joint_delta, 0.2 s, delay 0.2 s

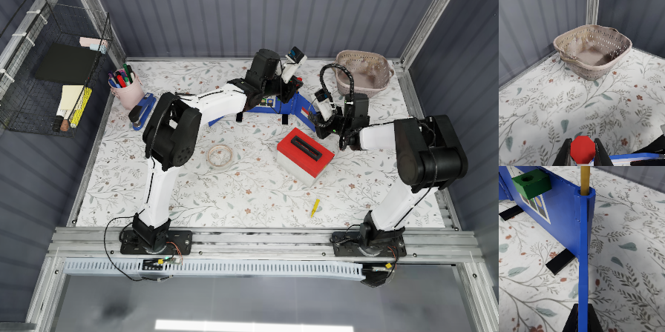R joints 9 98 40 22 -26 -19, 405 -169 69, 66 55 -51, 64 -77 0, 4. L joints -38 124 96 2 15 7, 466 -113 167, 53 -73 -43, -81 -58 0, 17. Camera -196 23 840, 47 2 -88, 1 -100 -1

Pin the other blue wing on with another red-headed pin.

R500500500500501500496 L500519460559498503483
